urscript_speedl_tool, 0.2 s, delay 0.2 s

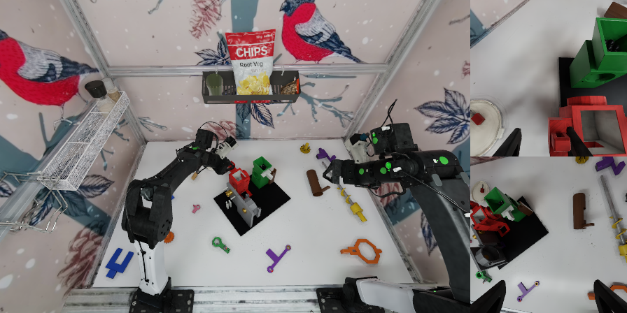R 318 501 344, -22 85 48, 97 25 0, 89. L -33 666 528, 58 72 39, 59 -4 -81, 44. Camera 798, -1 76 65, 100 1 0

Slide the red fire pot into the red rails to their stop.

speedl(in_tool([0.000, 0.000, 0.000, 0.00, 0.00, 0.00]), a=5) # right
rq_move(0) # right
speedl(in_tool([-0.020, 0.012, -0.089, -0.02, -0.05, -0.01]), a=5) # left
rq_move(128) # left
